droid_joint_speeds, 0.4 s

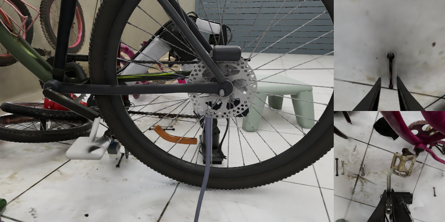R joints 35 57 70 -84 14 31, 169 -240 240, 39 -2 -92, 4 -100 3, 8. L joints 12 109 67 -48 0 -76, 317 381 18, -1 1 -100, 100 -2 -1, 30. Camera 118 1237 470, 4 -95 -32, -100 -5 0

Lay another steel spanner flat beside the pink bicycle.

[0.35, 0.25, -0.04, 0.13, 0.10, 0.34, 1.00, 0.01, 0.03, -0.03, 0.05, 0.00, 0.01, 0.66]
